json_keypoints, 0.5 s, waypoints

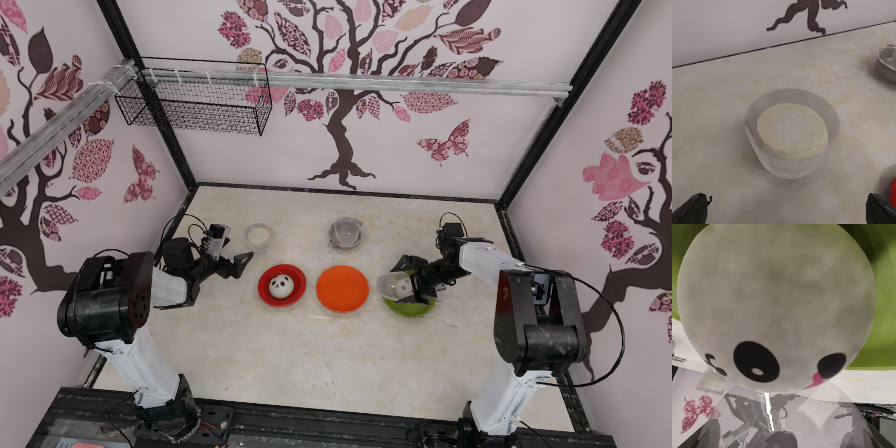R 335 -165 73, 3 69 -72, -96 -17 -20, 80. L 424 295 73, 82 -46 -34, -48 -87 2, 93. Camera -83 -21 805, 65 4 -76, 7 -100 1
{"right": {"points": [331.2, -248.0, 159.1, 382.6, -156.2, 82.8, 286.6, -173.2, 62.6]}, "left": {"points": [325.8, 350.2, 113.3, 396.9, 245.4, 74.0, 451.5, 344.0, 71.6]}}

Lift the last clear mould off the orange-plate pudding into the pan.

{"right": {"points": [331.8, -188.2, 247.5, 418.1, -132.4, 171.3, 351.1, -164.7, 123.3]}, "left": {"points": [383.7, 316.2, 89.1, 454.9, 211.0, 50.3, 510.0, 310.4, 48.5]}}
